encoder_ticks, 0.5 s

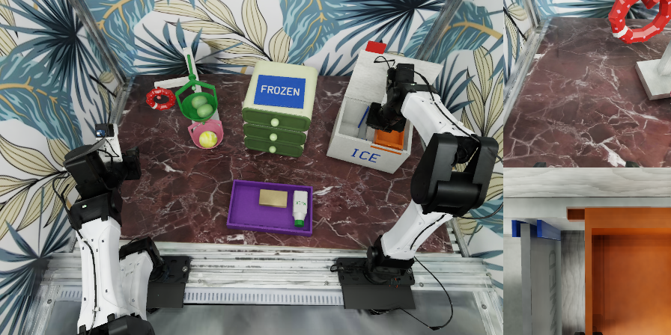R joints -6 102 80 -45 5 12, 417 -362 124, 36 -12 -93, -32 -95 0, 3. L joints 22 37 32 -24 14 8, 266 363 210, 87 8 -48, 8 -100 -2, 44. Camera -127 11 844, 48 3 -88, 1 -100 -2
1983,3209,2963,1532,2099,2182,3,2297,2468,2415,1781,2205,2141,44

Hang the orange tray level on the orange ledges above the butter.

1984,3216,2964,1536,2099,2182,20,2297,2468,2415,1781,2205,2141,45
